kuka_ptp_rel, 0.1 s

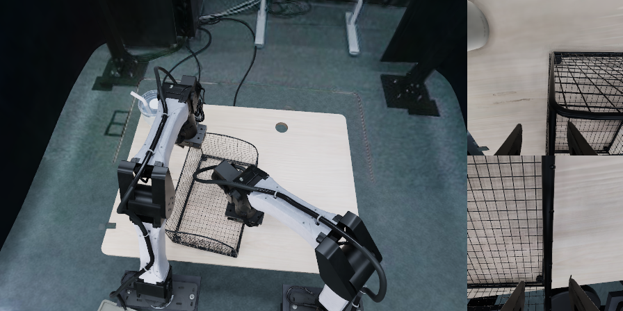R joints 49 103 78 -66 1 57, 214 13 86, -1 -2 -100, -15 -99 2, 40. L joints -5 121 115 -83 1 3, 413 196 141, 3 0 -100, -13 -99 0, 42. Camera -34 32 910, 48 3 -87, 8 -100 1

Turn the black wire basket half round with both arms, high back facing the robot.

R: PTP_REL {A1 0.23, A2 0.04, A3 0.02, A4 0.06, A5 0.26, A6 0.12}
R: GRIP(0.0)
L: PTP_REL {A1 -0.02, A2 -0.10, A3 -0.22, A4 0.19, A5 0.21, A6 -0.09}
L: GRIP(0.0)
